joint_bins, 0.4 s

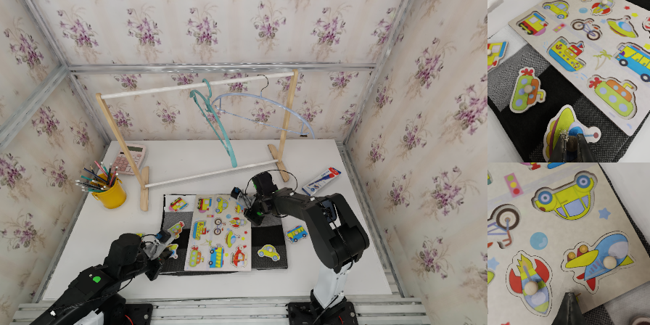R joints 26 104 56 -17 -19 -33, 330 -85 29, 24 46 -85, 89 -45 0, 0. L joints -30 29 10 -24 9 13, 175 176 60, 55 -49 -68, -70 -72 -6, 12. Camera -134 -65 875, 65 -1 -76, -1 -100 1

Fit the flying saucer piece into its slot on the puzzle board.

128 127 127 129 129 129 0 61 196 158 150 57 50 0
